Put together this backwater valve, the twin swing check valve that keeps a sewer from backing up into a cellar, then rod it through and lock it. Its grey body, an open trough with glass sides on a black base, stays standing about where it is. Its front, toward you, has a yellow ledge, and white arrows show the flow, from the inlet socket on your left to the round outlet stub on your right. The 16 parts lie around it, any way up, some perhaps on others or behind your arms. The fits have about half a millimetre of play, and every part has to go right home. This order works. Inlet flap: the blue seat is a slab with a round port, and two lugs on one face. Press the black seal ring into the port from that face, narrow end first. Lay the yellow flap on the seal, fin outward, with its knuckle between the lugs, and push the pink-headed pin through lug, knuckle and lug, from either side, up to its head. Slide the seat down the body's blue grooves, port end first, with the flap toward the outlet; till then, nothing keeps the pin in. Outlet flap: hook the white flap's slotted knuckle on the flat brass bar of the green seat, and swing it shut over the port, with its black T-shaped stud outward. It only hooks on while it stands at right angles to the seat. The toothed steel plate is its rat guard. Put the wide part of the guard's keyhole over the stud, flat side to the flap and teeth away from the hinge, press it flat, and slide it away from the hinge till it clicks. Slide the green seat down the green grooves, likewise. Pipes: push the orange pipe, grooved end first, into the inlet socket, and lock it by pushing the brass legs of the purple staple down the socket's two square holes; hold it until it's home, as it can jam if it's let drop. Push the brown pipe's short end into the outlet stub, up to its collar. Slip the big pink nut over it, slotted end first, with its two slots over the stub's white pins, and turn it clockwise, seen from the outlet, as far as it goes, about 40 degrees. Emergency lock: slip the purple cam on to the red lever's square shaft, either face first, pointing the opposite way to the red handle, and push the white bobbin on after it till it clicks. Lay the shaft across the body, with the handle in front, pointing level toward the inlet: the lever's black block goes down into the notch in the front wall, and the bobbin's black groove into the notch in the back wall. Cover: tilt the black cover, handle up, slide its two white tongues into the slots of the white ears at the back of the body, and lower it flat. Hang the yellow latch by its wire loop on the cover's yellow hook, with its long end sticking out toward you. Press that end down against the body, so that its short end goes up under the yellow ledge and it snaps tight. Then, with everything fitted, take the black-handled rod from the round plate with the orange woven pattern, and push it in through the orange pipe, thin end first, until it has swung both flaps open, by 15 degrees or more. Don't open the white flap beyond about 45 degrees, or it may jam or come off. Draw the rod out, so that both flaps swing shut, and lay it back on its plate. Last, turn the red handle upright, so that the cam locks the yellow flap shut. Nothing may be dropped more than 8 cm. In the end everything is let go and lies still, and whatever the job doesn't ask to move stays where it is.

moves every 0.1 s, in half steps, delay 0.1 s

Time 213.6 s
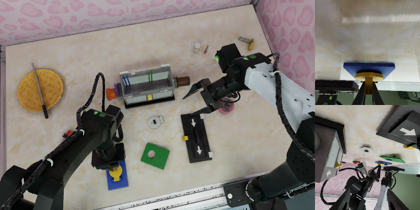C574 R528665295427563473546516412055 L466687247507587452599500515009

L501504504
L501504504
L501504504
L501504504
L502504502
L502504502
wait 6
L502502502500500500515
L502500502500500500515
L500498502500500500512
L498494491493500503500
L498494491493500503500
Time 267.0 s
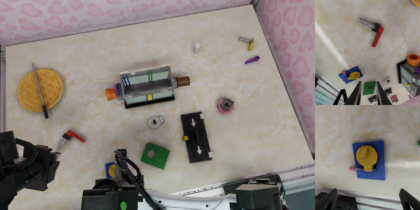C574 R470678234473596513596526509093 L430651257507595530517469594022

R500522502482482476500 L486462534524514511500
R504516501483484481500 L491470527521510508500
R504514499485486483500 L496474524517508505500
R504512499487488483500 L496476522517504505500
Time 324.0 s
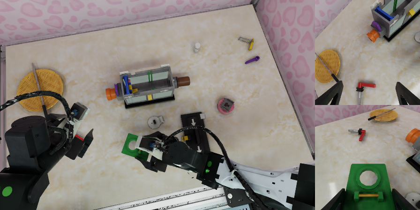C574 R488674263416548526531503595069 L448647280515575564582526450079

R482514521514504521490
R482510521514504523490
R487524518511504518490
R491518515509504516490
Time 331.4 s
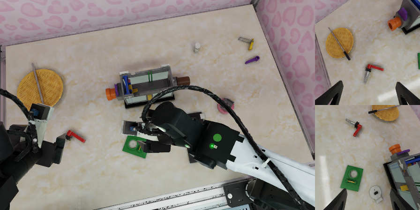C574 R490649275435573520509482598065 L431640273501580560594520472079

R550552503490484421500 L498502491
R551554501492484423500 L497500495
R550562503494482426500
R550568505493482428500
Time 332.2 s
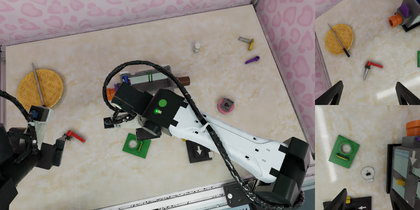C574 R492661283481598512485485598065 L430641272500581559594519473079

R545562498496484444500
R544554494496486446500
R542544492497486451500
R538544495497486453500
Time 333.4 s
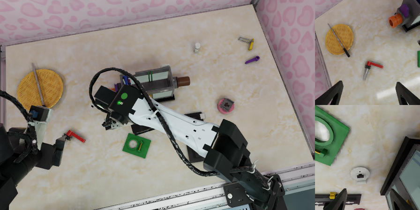C574 R493678290515598514469492595065 L430641272500581559594519473079

R541516479494494468500
R541510477493494472500
R539508477493494474500
R539508477493494474500
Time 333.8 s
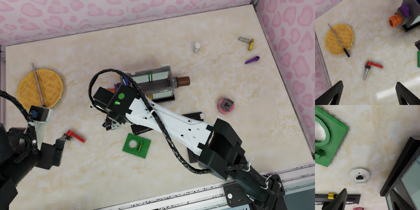C574 R494680290519597514468493595065 L430641272500581559594519473079

R539508479493496474500
R535508478492496476500
R532506482493498480500
R527500487495498485500
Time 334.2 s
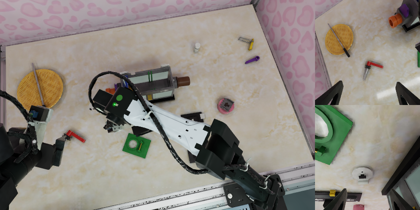C574 R496681289524596513466496594065 L430641272500581559594519473079

R520496491496500491500
R511498494497500493500
R504498499
hold
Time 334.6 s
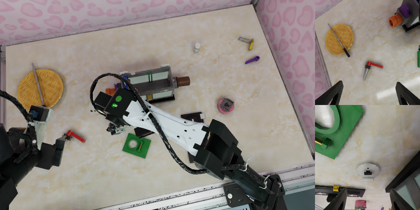C574 R498681287529595511465499594065 L430641272500581559594519473079

hold
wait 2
R504514503
R507526505
R511538506
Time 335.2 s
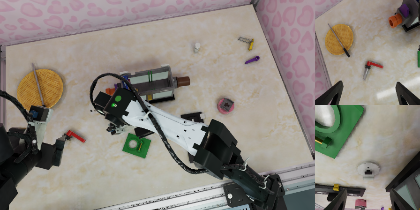C574 R499681287530595511465500594065 L430641272500581559594519473079

R508540510501500504500
R502524513503500507500
R497516514504500509500
R497510516504500509500
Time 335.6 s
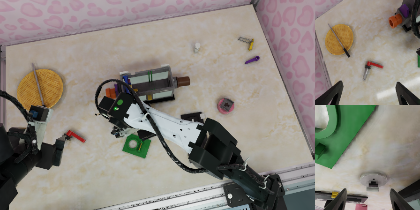C574 R501688286532594510464503593065 L430640272500581559594519473079

R501510514502500509500
R503506515504502509500
R503506515504502509500
R501504514504502509500
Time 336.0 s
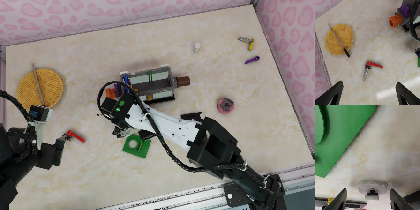C574 R501692286532594510464503593064 L430640272500581559594520473079

R499500516504502509500
R499500514504502509500
R499500514505502507500
R497500514503502507500
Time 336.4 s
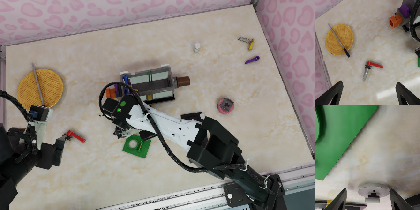C574 R502692286531594510463502593064 L430640272500581559594520473079

R499500514503502507500
R497498514503502507500
R499498514503502507500
R499500514503502507500
R498500512503502507500
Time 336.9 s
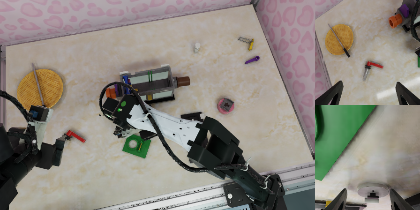C574 R502692287530595511463501593064 L430640272500581559594520473079

R499498506
hold
hold
hold
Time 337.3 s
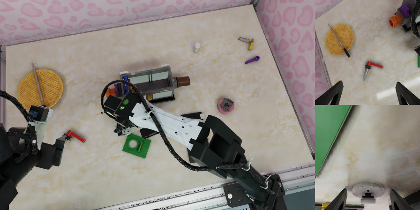C574 R502692289528595512464499593064 L430640272500581559594520473079

hold
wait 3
R500498498500500500470
R500498498500500500470
R500498498500500500485
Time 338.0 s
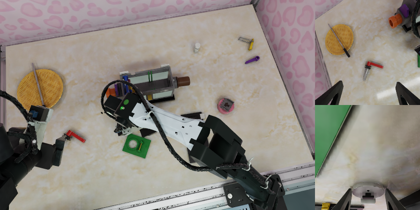C574 R502692289528595512464499593047 L430640272500581559594520473079

R498498498500500500490
R498498498500500500490
R500498498500500500490
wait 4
R500480500 L516516491492500488500
R500462500 L532530480484500477500
R499450496500504510490 L546544470476498465500
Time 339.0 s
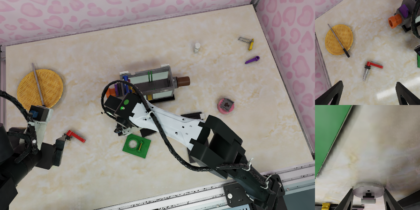C574 R502692288529595511464500593045 L431640272501581559595518473079

R493440495500508522490 L554558461467498457500
R488444488499512536490 L559568454462498454500
R480460486499516547490 L562572449460498454500
R471482482498518553490 L564576443458496453500
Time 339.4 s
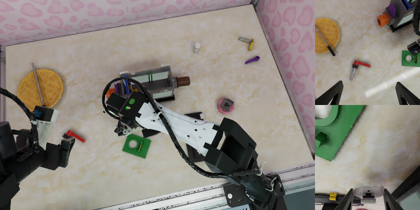C574 R503684286520597511466496594045 L437644270515584552596500472079

R459492482498518555490 L564574441456496453500
R450494485499518559490 L566572441456496451500
R445492488501520561490 L568570439456498451500
R445488492500520563490 L569568437456498451500
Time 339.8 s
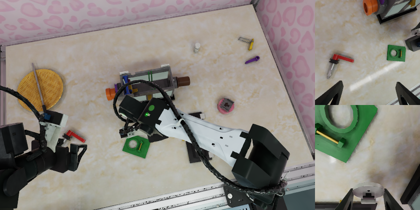C574 R503684282503600509473492596045 L443651266529586541595480475079

R442482495502520565490 L568564439456498451500
R440480497502520565490 L568560439456498451500
R438478497502520567490 L568558439458498452500
R436474496502518567490 L568554441459498450500
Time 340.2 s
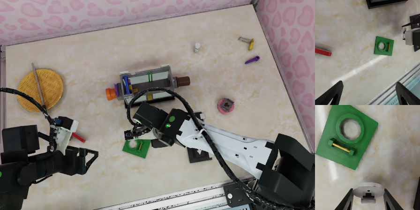C574 R502685277478597509486488598045 L451661260548584526588456482079

R434470496501518569490 L567552443460498450500
R431466497503518570490 L565546447462498452500
R431460499503518572490 L562540449464498455500
R429456499503518572490 L548524458472498466500
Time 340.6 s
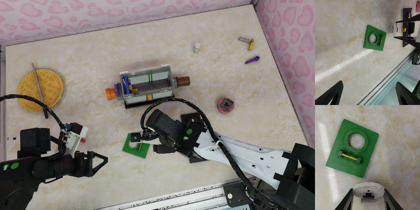C574 R501686273457589512498486599045 L458668255563576516577437491079

R429450501505518572490 L535514466480500476500
R429446499505516574490 L526504470485500483500
R430442495505516574490 L522506468484500487500
R432442491505514574490 L519508463482500488500
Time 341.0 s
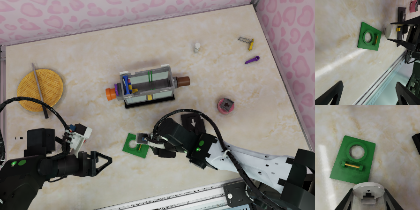C574 R498686271438576518511487598045 L461670255569571514572431493079

R435442488505514574490 L519510463482502488500
R442444495503510560490 L514506468483502491500
R443444502504510558490 L510504478487500494500
R449444503506512556490 L505502485491500496500
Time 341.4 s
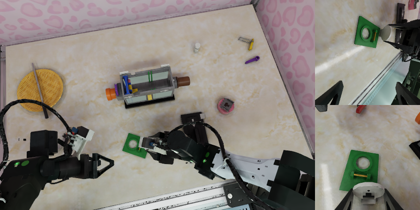C574 R495686267424562522520490598045 L463670252571569512570429496079

R455450500506510554490 L502502490
R460452497506512554490 L501502496
R462450497504514554490
R464450497504514554490
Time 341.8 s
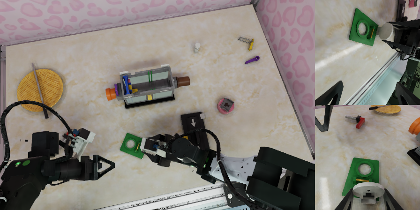C574 R491684266415546526526494596045 L464671250573568509569427499079

R469450502504510543490
R474450507504508535490
R478452508505504527490
R479456506504502523490
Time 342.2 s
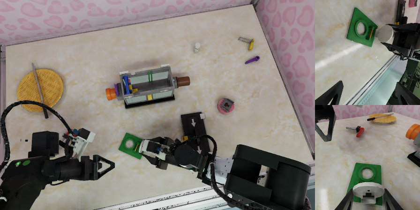C574 R489683265411536529531497595045 L464671250573568509569427499079

R481466505505502519490
R483468503503502517490
R483470503503502517490
R485470505503502515490
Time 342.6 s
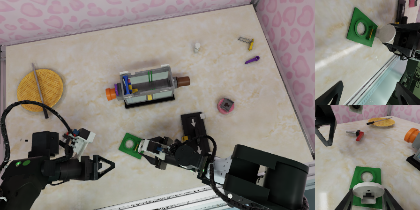C574 R488681265411533530531498595045 L464671250573568509569427499079

R487474506504500513490
R489478504504500509490
R493486503503500505490
R498494502
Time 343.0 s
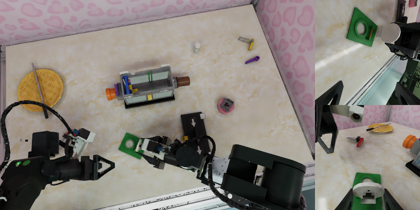C574 R487678265409528531532499595045 L464671250573568509569427499079

hold
hold
R496504499500504500490
R492508499500506500490
R488512498500510502490
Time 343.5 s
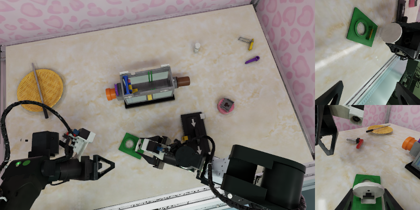C574 R486678265409527532532498595045 L464671250573568509569427499079

R489516502500512502490
R491514504500514502490
R491510506501516504490
R495504507501512504490
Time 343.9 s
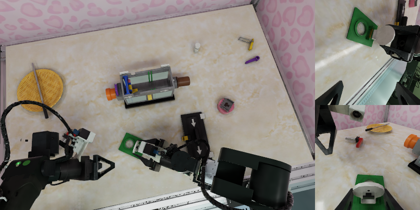C574 R484680264410527535536498593045 L464671250573568509569427499079

R499502508500510502490
R504498509500506502490
R503498507
R501498504
